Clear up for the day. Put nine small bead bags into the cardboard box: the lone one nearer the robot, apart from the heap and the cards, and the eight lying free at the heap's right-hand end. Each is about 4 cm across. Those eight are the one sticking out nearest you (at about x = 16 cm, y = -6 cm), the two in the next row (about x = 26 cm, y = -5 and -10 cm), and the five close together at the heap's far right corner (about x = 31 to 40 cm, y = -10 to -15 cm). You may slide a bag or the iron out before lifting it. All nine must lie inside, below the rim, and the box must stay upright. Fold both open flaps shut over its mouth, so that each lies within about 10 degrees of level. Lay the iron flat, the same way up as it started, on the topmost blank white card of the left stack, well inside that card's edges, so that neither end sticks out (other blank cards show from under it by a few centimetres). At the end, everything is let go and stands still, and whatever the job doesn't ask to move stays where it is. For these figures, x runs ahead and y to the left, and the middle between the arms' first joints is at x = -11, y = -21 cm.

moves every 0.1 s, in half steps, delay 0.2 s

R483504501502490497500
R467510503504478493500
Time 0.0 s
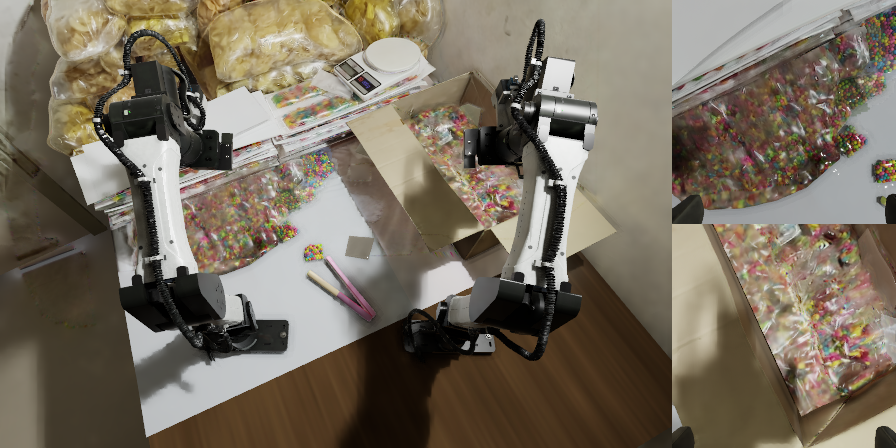C561 R572649367500587549600500500094 L435651369499589546600502498094

R432520500505460489490
R400520494510444485490
R368524485512428484486
R354532481513420482491
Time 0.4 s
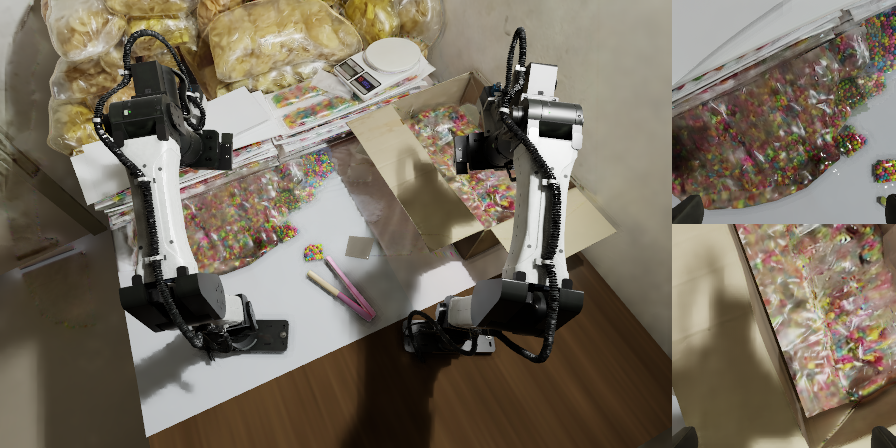C561 R565654367495589546599499512088 L435651369499589546600502498094

R343538484513414482486
R340540487512410484490
R347546492514412485486
R352556492513414487490
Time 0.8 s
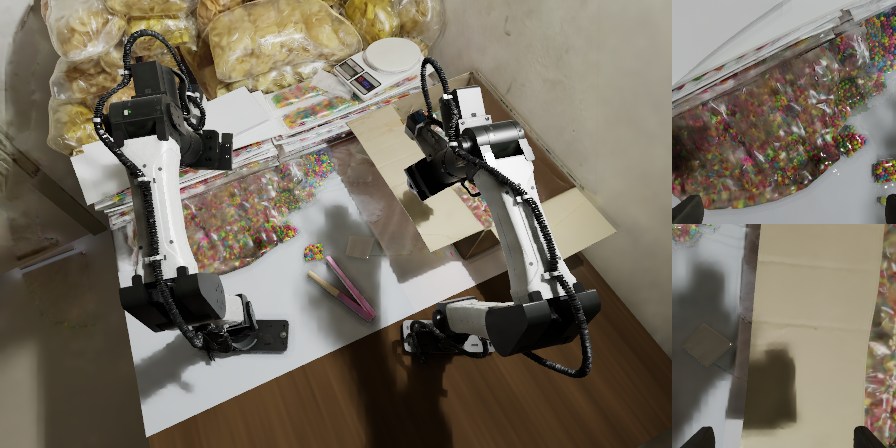C561 R539662362481589541583492555070 L435651369499589546600502498094

R358580493507420485489
R361590493504426486494
R368602493501432487500
R372610490501436487500
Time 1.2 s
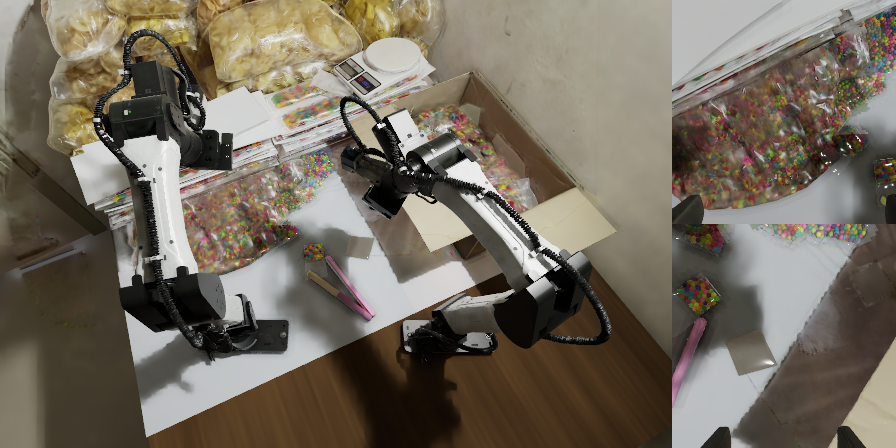C561 R516674358471591529548487587054 L435651369499589546600502498094

R385622487498442485500
R395632484493446484500
R414622484492454486500
R426612482491458487500
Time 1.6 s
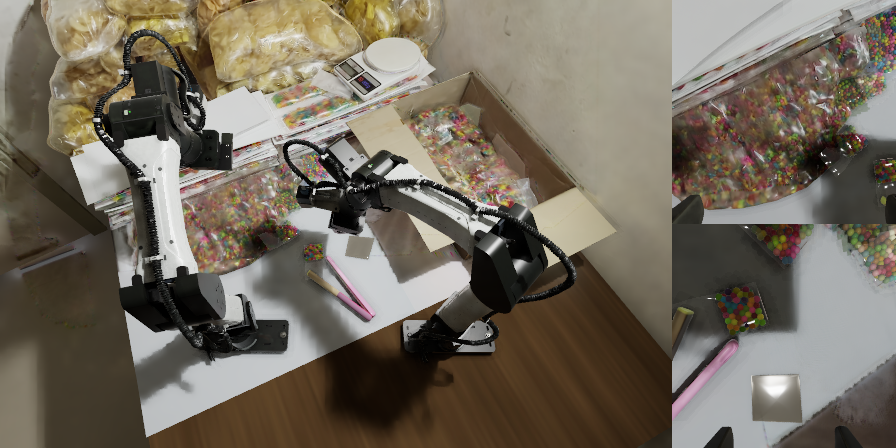C561 R495697354475596513512490599053 L435651369499589546600502498094

R444582484494468491500
R457558485494476494500
R470526491497484501500
R477506495498490503500
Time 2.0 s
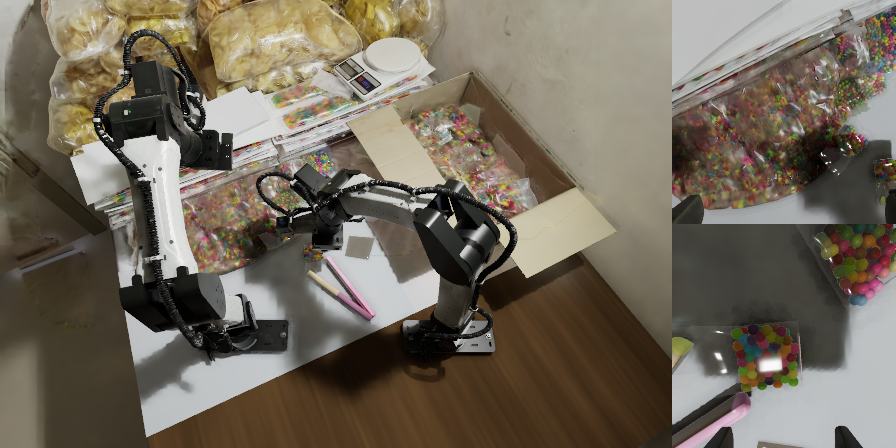C561 R488714351482598505495494600053 L435651369499589546600502498094

R483496497500494504500
R485496493498494503500
R488498493
R488498493
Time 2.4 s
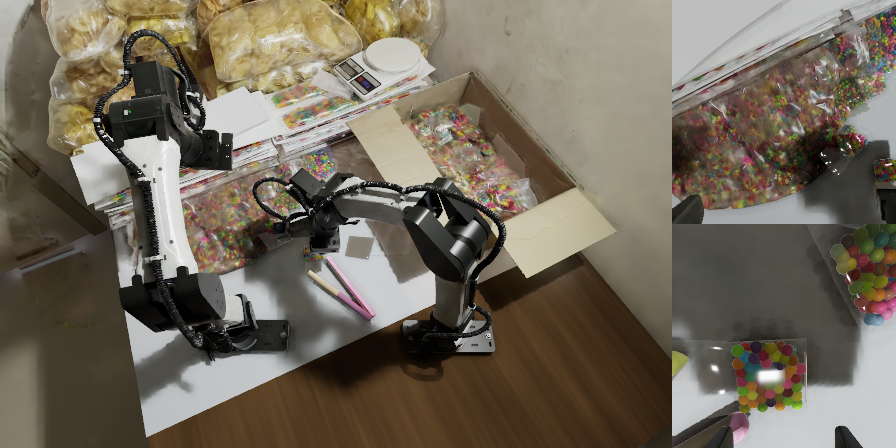C561 R486715352481598505493493600053 L435651369499589546600502498094

R488498493
R490498494
R492496495
R497496498
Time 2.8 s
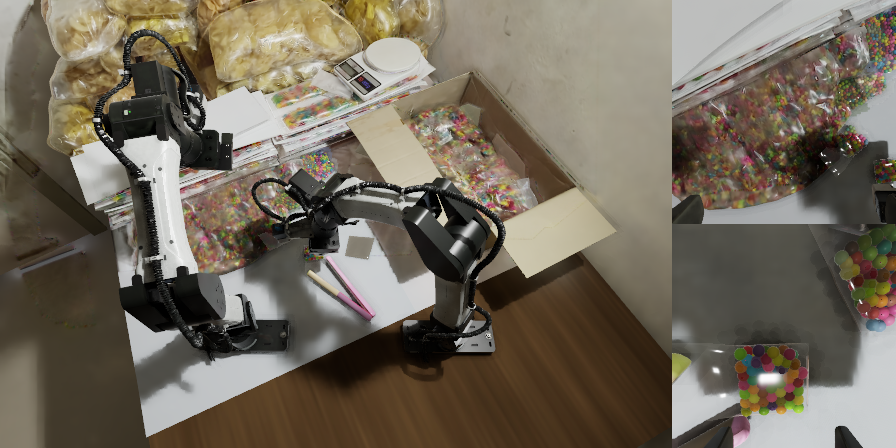C561 R485715351481598504491494599053 L435651369499589546600502498094

hold
hold
hold
hold
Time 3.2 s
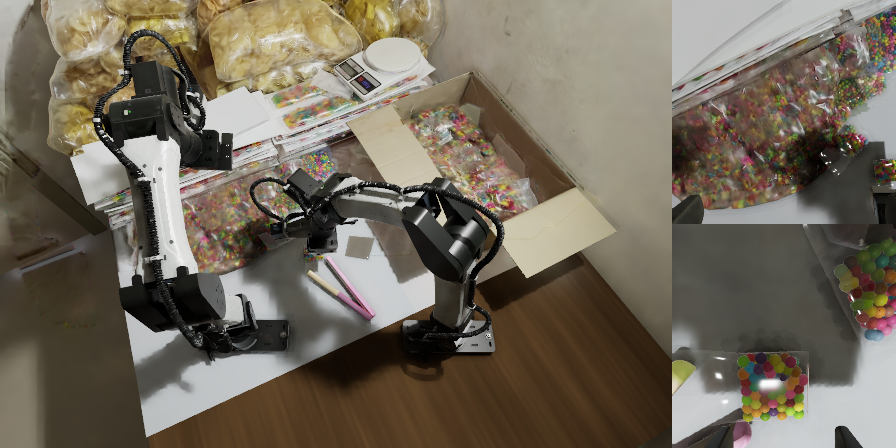C561 R484715351479598504490494599053 L435651369499589546600502498094

R497514498495500492500
R493530496491498487500
R491544492488496485500
R497552486489496484500
R505544484491498487500
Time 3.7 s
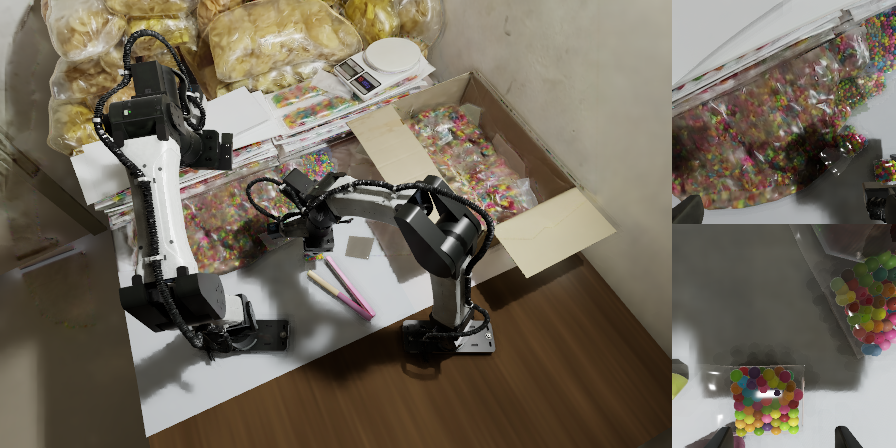C561 R482718352482598501489497599053 L435651369499589546600502498094

R507536485494500491500
R508522491497500493500
R509518494
R508514495
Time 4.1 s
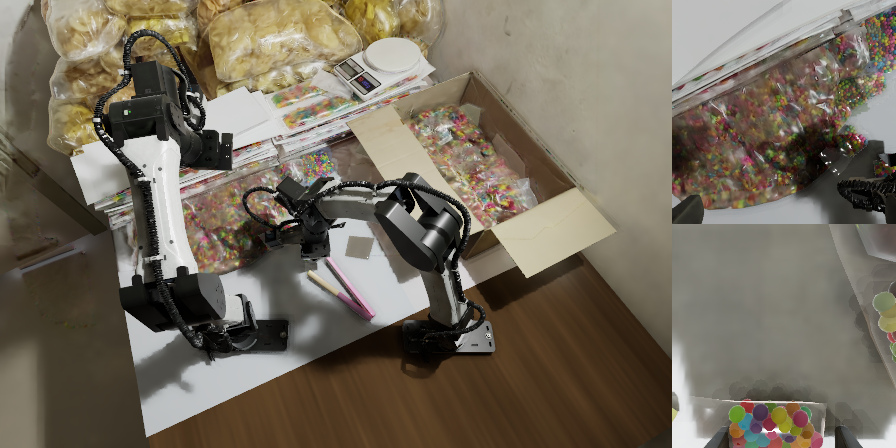C561 R481724350486599498488501599053 L435651369499589546600502498094

R508512495
R507510497
R508510495
R508510495499502497495
R507510497499502497495
R508510495499502497492
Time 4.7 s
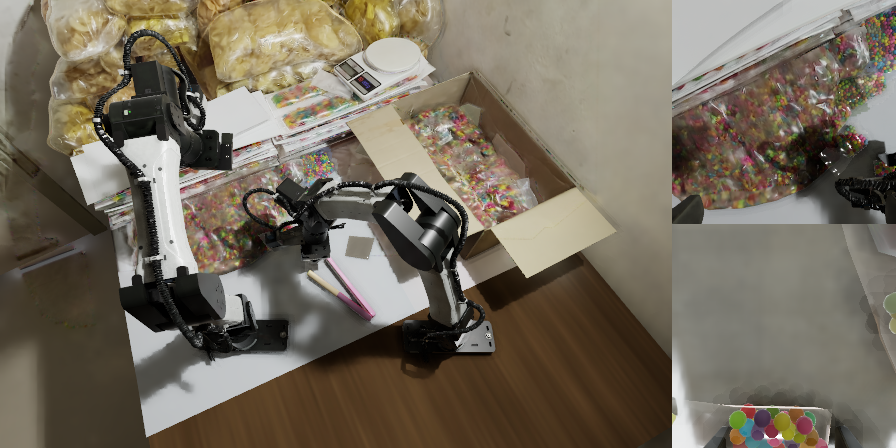C561 R482724350487599497487501599051 L435651369499589546600502498094

R508510495498500496492
R508508495498502496492
R508508495498502496492
R508508495498502496492
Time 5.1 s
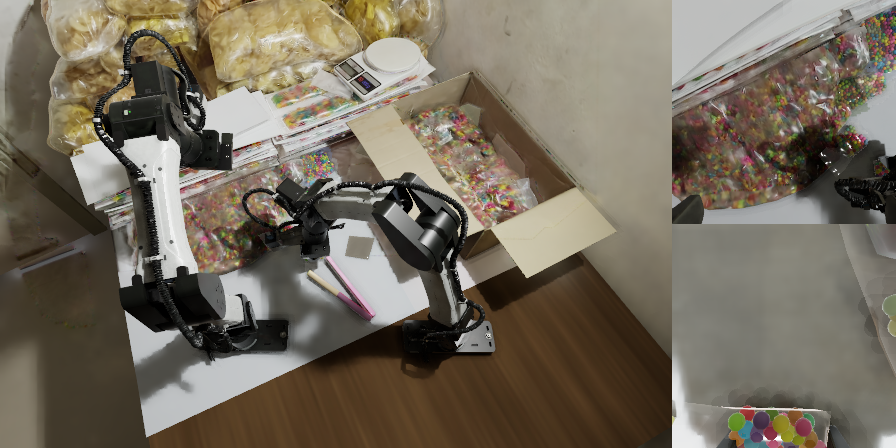C561 R481725350487599497487501599040 L435651369499589546600502498094

R508508495498500496492
R508508495498502496492
R508508495498502496492
R508508495498500496495
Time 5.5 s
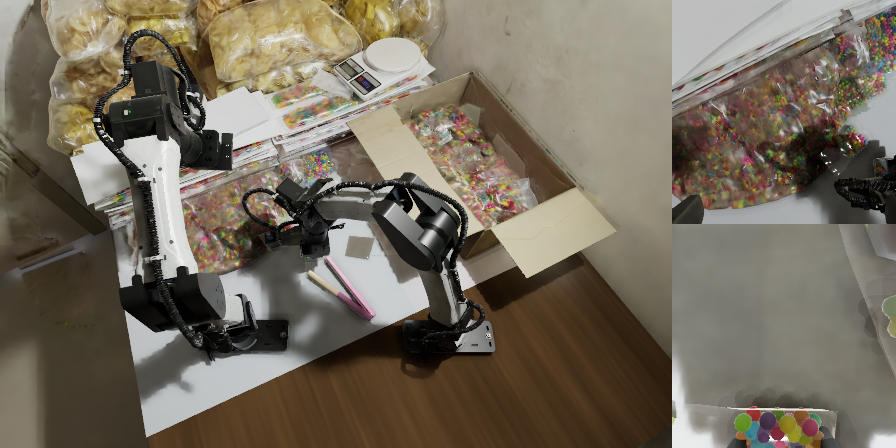C561 R481725350487599497487501599033 L435651369499589546600502498094

R509508496498500496495
R521484489495502492506
R531460484493502489500
R541414495499508494500
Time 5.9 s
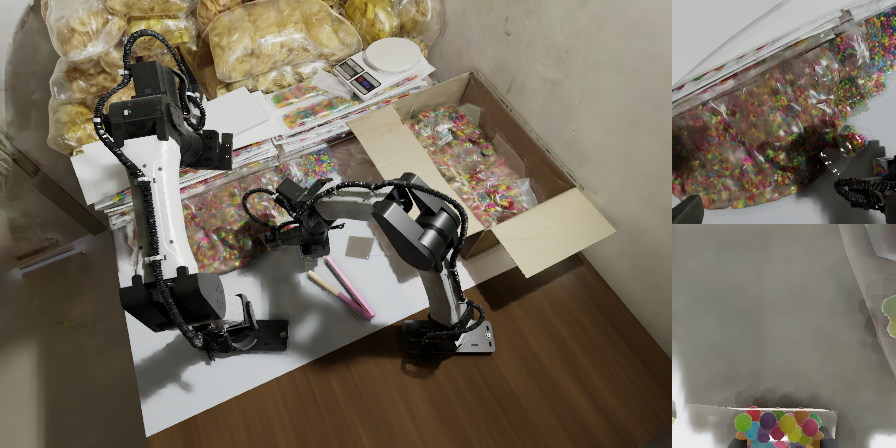C561 R481725350487599497487501599033 L435651369499589546600502498094

R551368506504514500500
R567324525518526513500
R583300540527536524500
R607304548532542527500
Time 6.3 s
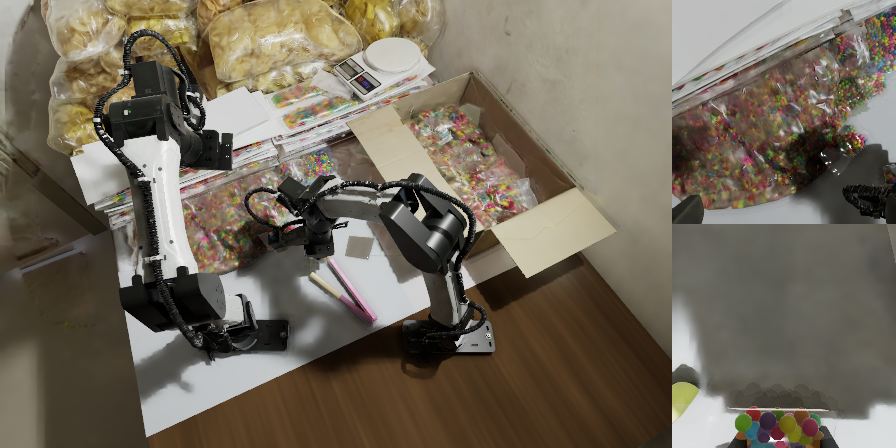C561 R485718348489599495489503599033 L435651369499589546600502498094

R623324544532544525500
R645362536527544517500
R660388534522546509500
R672418542517546503500
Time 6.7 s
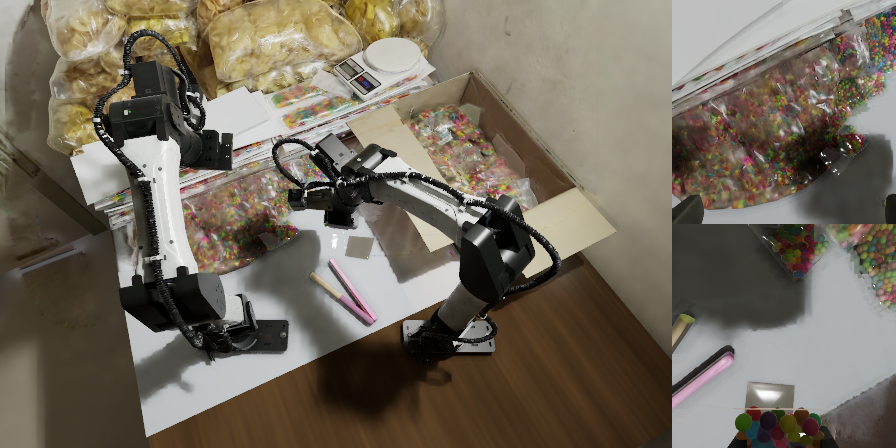C561 R500686357471594518512485598033 L435651369499589546600502498094

R675434548514544500500
R679458549512542496500
R677468545510540495500
R675468541512538496500
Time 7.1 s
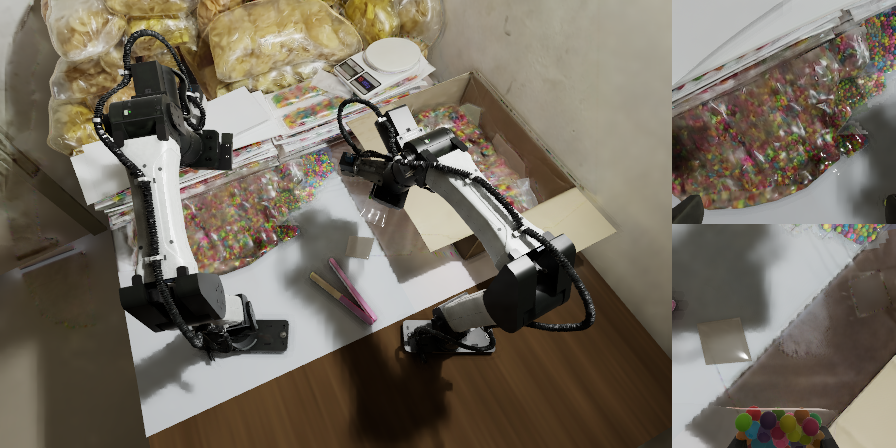C561 R528678367478593530541480589033 L435651369499589546600502498094

R670468541513538499500
R672464549515540498500
R674462562519542496500
R663478564519542496500
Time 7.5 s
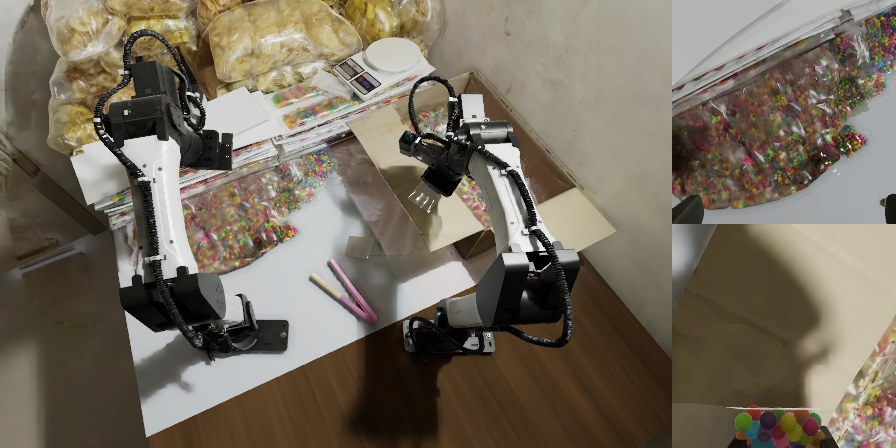C561 R558678374490593536563478574033 L435651369499589546600502498094

R651494564520540494500
R624528559514534497500
R606556557510528499500
R572582540502522501500
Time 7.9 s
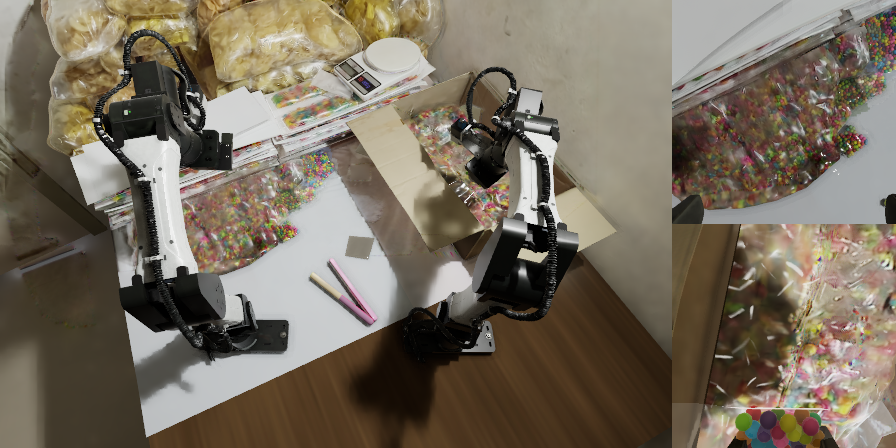C561 R582683380499593536579479557033 L435651369499589546600502498094

R546604521495518504500
R524584510495514504500
R522558509499514502500
R525518513506512499500
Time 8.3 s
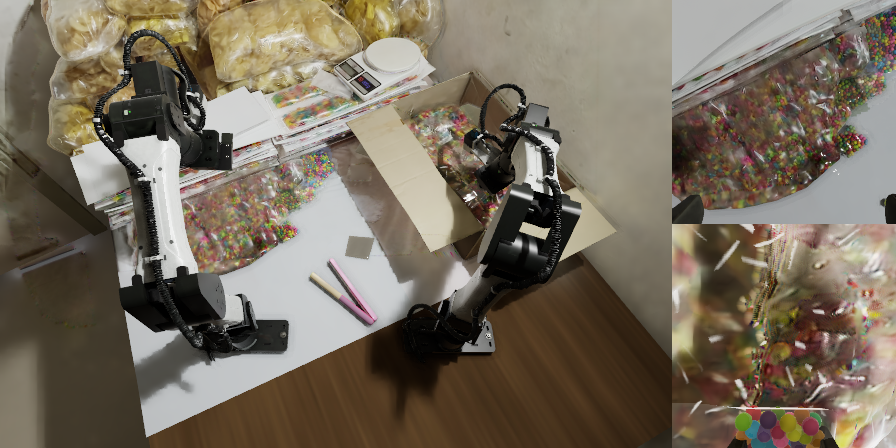C561 R589699382499596529584485553033 L435651369499589546600502498094

R525496513509510496500
R523488512509508496500
R521488508509506496500
R520488506508506495500
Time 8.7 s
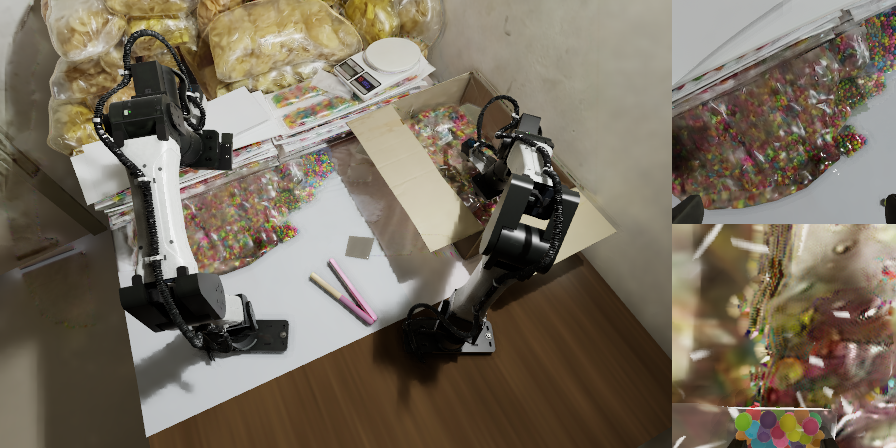C561 R589705383498596527585488551033 L435651369499589546600502498094

R518488504507506497500
R517488503507506497500
R510488504506504499500
R505490503
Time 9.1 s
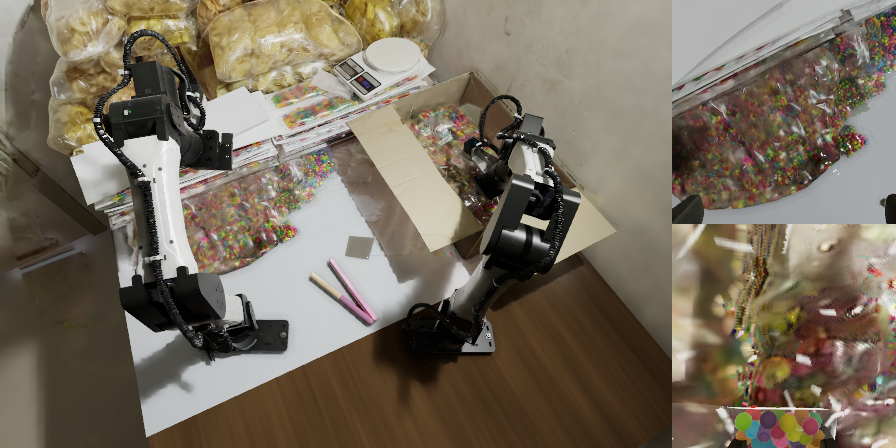C561 R590705383499596528586487549033 L435651369499589546600502498094

R502490501
R500492500
R500492500
R500492500
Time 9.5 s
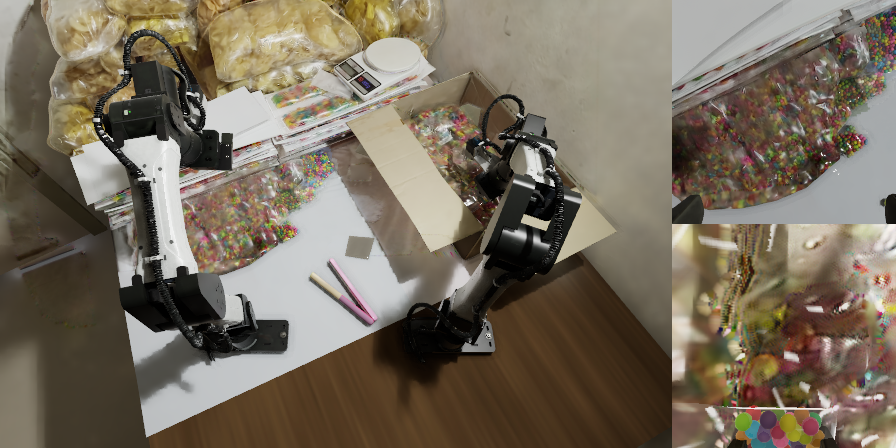C561 R591705384499596529587486548033 L435651369499589546600502498094

R498492499
R500494500
hold
hold
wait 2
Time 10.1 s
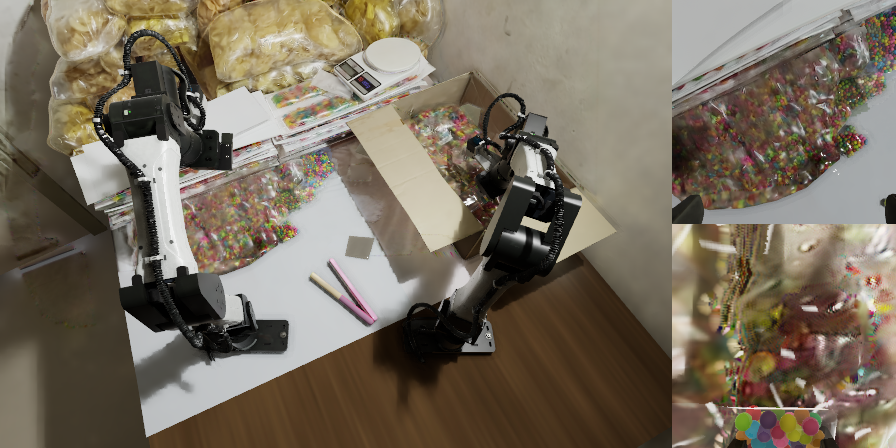C561 R592704384500595530587485548033 L435651369499589546600502498094

R496502495497498501518
R492504490494496501518
R488484485494492501511
R483466478494486501500
R478420482504480498500
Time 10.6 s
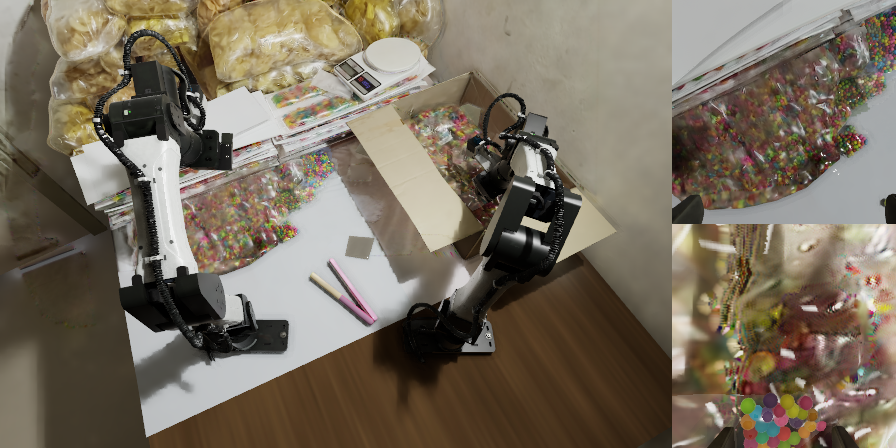C561 R592704384500595530587485548050 L435651369499589546600502498094

R476378490511474493500
R454356497520464491500
R428356495520456491500
R385398487510444495500
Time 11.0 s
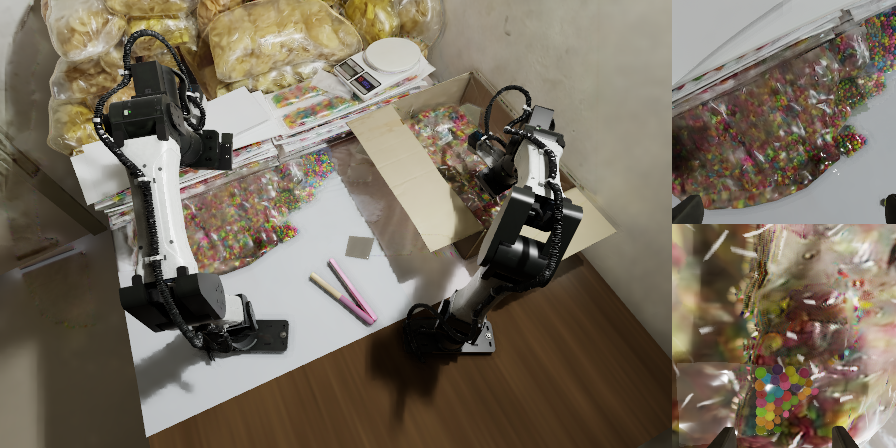C561 R591689383502593537582477552050 L435651369499589546600502498094

R349432485501436498500
R323468481496430500500
R315484479496430500500
R311490474497430501500
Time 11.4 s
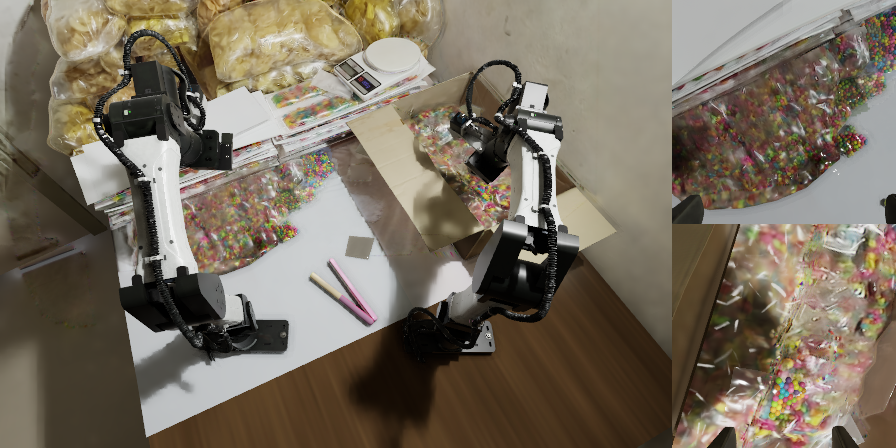C561 R571676382493590543563471572050 L435651369499589546600502498094

R312494472498432499500
R312500472497432498500
R314500473497432498500
R318508478498430496500
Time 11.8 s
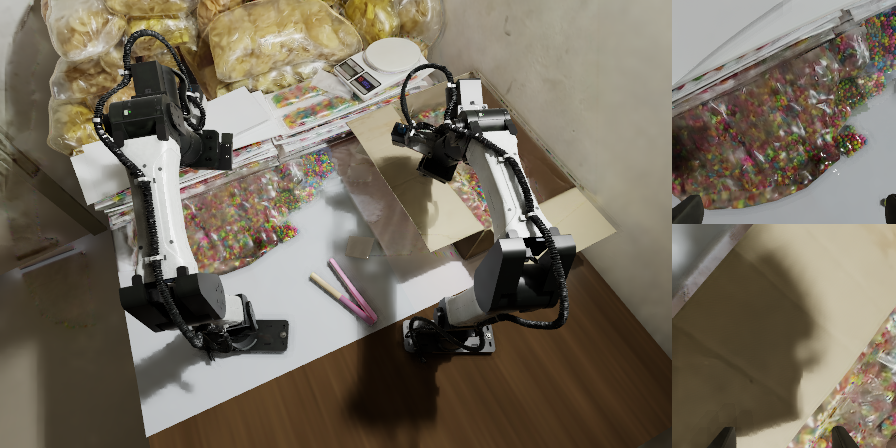C561 R540674379478590538533470589050 L435651369499589546600502498094

R319520483498430496500
R323548481494430491500
R326564480492432490500
R335588484489434488500
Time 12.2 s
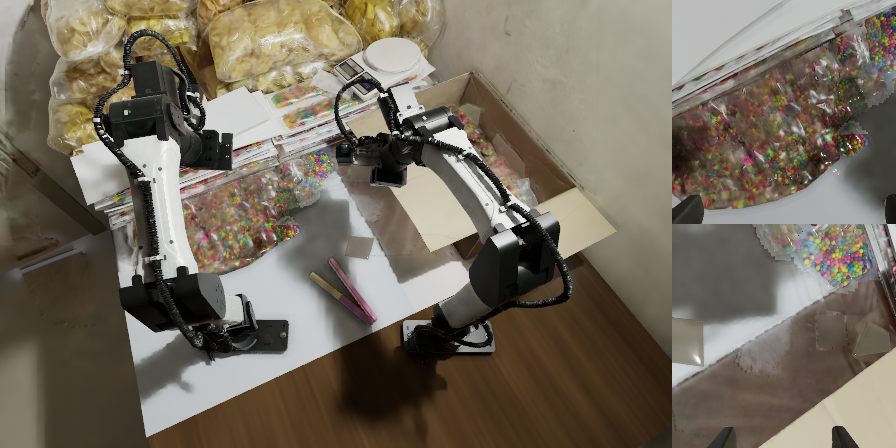C561 R515676375469591528502471596050 L435651369499589546600502498094

R345606483487436487500
R362624479485440483500
R371634473483442482500
R382624473483446485500
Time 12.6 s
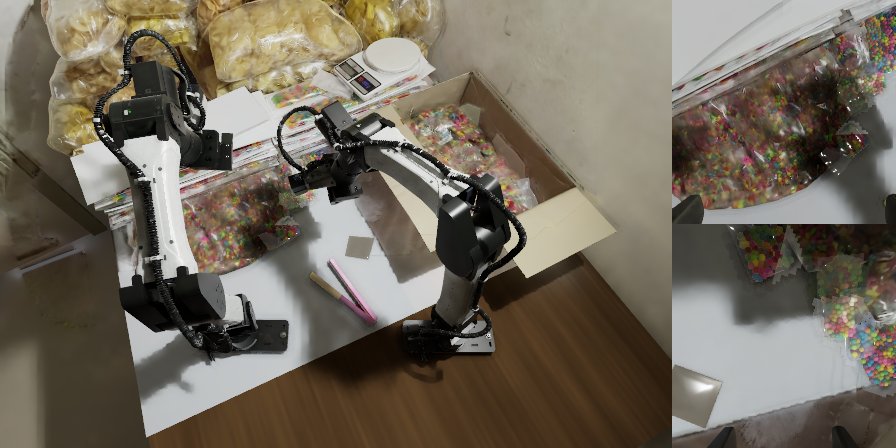C561 R492691371470595510470481593050 L435651369499589546600502498094

R392614477484452488500
R414586484488462493500
R434566485492470495500
R460540484493480496500
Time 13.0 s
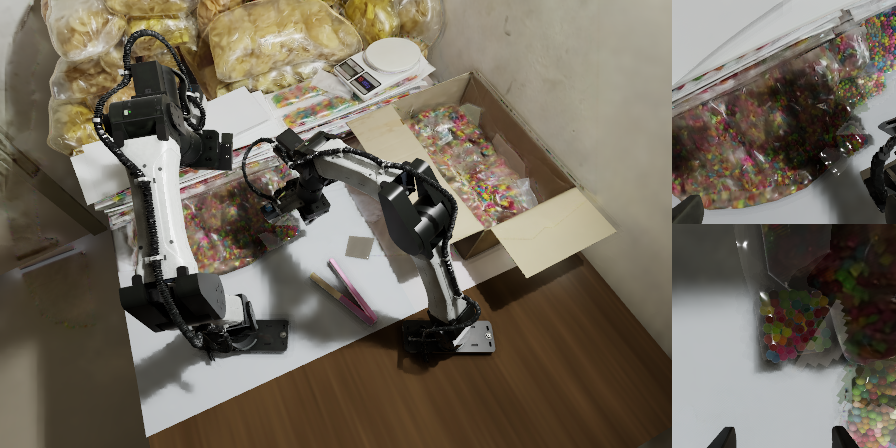C561 R473711368478597495446492584050 L435651369499589546600502498094

R475526484495486497500
R485520483493488496500
R487522483493490496500
R488522481493490496500
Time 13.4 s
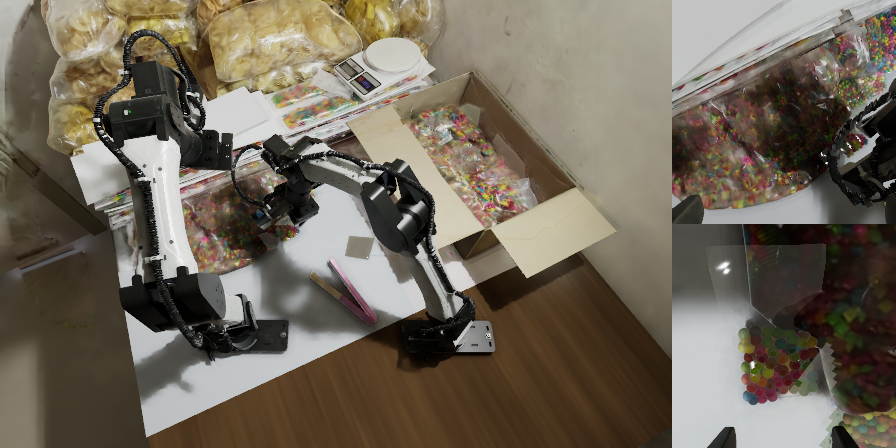C561 R469714368478597494442492581050 L435651369499589546600502498094

R489524479492490495500
R493522481492492495500
R498514485493494496500
R505506489495498497500
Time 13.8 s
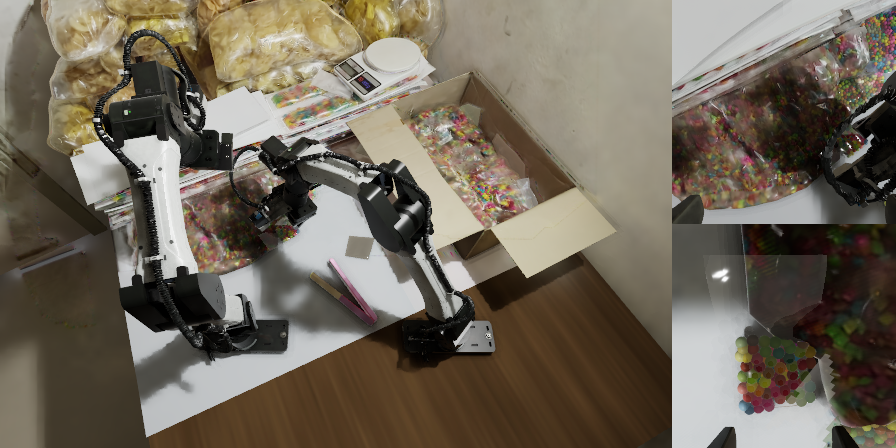C561 R468715368479597493440492579050 L435651369499589546600502498094

R506500494
R505498496
hold
hold
